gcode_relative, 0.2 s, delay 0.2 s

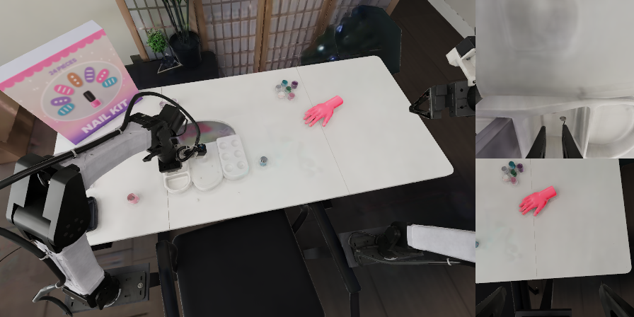R 269 -445 326, 49 0 -87, -2 -100 -1, 92. L 345 204 39, 5 -1 -100, -99 -9 -5, 15. Camera 14 39 724, 43 -6 -90, -14 -99 0

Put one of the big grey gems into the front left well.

T2 G91 G1 X0.4 Y-0.4 Z0.2 A0.1 B-0.3 C0.0 S14.4
